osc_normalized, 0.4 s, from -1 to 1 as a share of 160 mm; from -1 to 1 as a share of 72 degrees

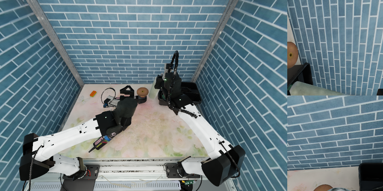R 438 -169 385, 97 12 -20, 9 -98 -17, 25. L 328 18 352, 98 0 -18, 18 -4 98, 92. Camera -55 -56 798, 64 -2 -77, -1 -100 1

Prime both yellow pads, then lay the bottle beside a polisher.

[-0.086, 0.206, -0.075, 0.108, 0.014, 0.024, 1.00, 0.000, 0.000, 0.000, 0.000, 0.000, 0.000, -1.00]
